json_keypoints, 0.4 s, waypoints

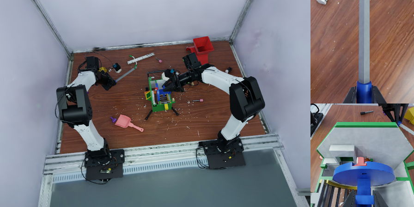R 294 -34 152, -5 86 -50, 100 5 0, 19. L 415 256 72, 39 -34 -85, -80 -59 -13, 18. Camera -199 45 936, 46 -2 -89, -9 -100 -2
{"right": {"points": [299.1, -137.8, 212.3, 274.1, -35.2, 152.1, 313.1, -33.2, 152.0]}, "left": {"points": [367.9, 297.2, 174.3, 399.9, 245.2, 69.3, 430.0, 267.5, 74.2]}}

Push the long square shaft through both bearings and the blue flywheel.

{"right": {"points": [300.4, -139.8, 212.4, 285.8, -36.5, 152.2, 305.8, -35.6, 152.2]}, "left": {"points": [243.1, 358.0, 207.3, 303.6, 309.3, 115.2, 320.0, 314.7, 125.3]}}
